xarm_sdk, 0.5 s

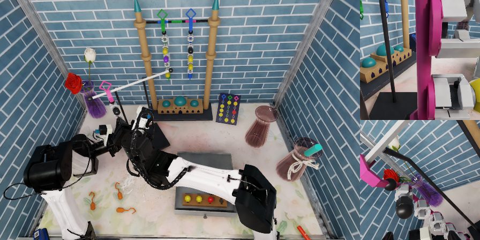R 337 165 341, 89 44 -7, 29 -69 -66, 50. L 416 229 143, 48 -88 -1, -88 -48 2, 20. Camera -89 -39 847, 65 3 -76, 1 -100 -3
right.set_servo_cartesian([337.3, 165.5, 341.5, -96.0, -48.4, -59.1])
right.set_gripper_position(458)
left.set_servo_cartesian([416.0, 228.8, 142.6, 111.6, -88.9, 7.1])
left.set_gripper_position(180)

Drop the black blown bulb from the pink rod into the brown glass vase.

right.set_servo_cartesian([338.4, 187.3, 353.8, -90.7, -46.3, -60.5])
right.set_gripper_position(464)
left.set_servo_cartesian([415.9, 228.8, 142.6, 111.4, -88.9, 7.2])
left.set_gripper_position(93)
